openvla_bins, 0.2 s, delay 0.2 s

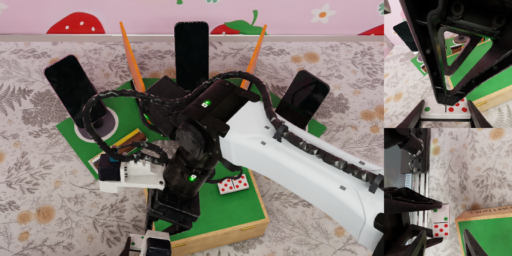R -59 145 603, -47 75 47, -3 -55 84, 49. L -71 187 607, -2 -62 79, 97 19 18, 53. Camera 759, 0 -53 -85

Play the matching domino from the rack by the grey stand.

126 132 129 127 128 128 128 128 127 128 129 128 127 114
